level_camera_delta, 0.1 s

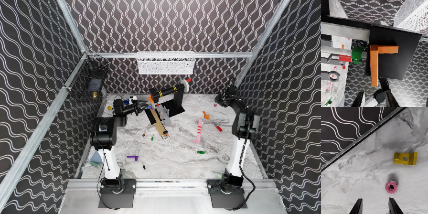R 462 814 723, -2 75 66, 82 40 -42, 32. L -101 695 589, 91 0 42, -7 -99 15, 28. Camera 900, 0 78 63, 100 0 0

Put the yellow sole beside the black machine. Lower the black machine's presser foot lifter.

R514515504495503507499 L500500500500500500501
